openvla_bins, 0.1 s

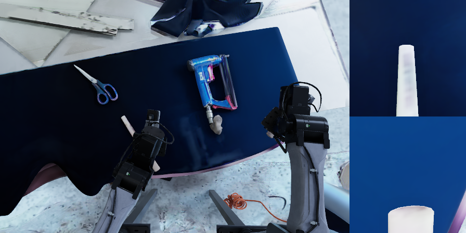R 332 30 736, 27 3 96, 74 64 -23, 24. L -70 52 773, 9 -41 91, 99 15 -3, 15. Camera 931, -3 -16 -99

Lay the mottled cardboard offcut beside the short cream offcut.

136 128 130 128 129 134 0 131 131 134 123 127 132 0
